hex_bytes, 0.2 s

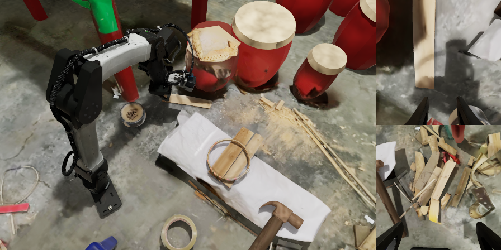R 290 485 -241, 40 87 27, 54 1 -84, 94. L -76 711 478, 17 98 -3, -14 0 -99, 35. Camera 797, -1 89 45, 100 1 0

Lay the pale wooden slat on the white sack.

8008008008008008000007D77CE82C7F57FD8319DC
